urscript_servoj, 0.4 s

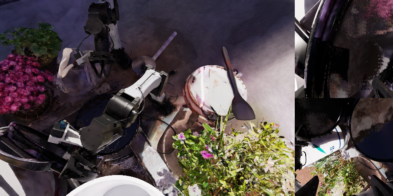R joints 55 89 111 -59 2 96, 240 108 387, 49 65 -58, -42 -41 -81, 85. L joints 22 109 134 -52 28 51, 494 347 422, 91 -13 -40, -36 -75 -56, 95. Camera 332 528 943, -28 -35 -89, -79 61 0
servoj([0.9676, 1.5474, 1.9458, -1.0216, 0.0362, 1.6784]) # right
rq_move(26) # right
servoj([0.3900, 1.9039, 2.3343, -0.9038, 0.4835, 0.8828]) # left
rq_move(0) # left

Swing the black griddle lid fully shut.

servoj([0.8706, 1.6547, 2.1057, -0.8335, -0.0573, 1.7604]) # right
rq_move(5) # left
